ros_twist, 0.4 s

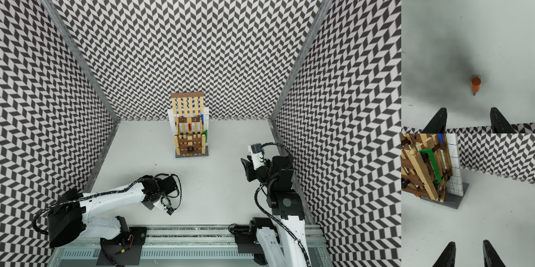R 241 -245 280, 84 35 -42, 39 -92 0, 27. L 154 183 63, 24 27 -93, -81 58 -5, 43. Camera -113 -59 887, 63 1 -77, 0 -100 -1

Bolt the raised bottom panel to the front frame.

right_twist: {linear: {x: 0.000, y: 0.004, z: 0.001}, angular: {x: 0.02, y: 0.01, z: 0.03}}
right_gripper: {position: 0.026}
left_twist: {linear: {x: 0.000, y: 0.000, z: 0.000}, angular: {x: 0.00, y: 0.00, z: 0.00}}
left_gripper: {position: 0.043}
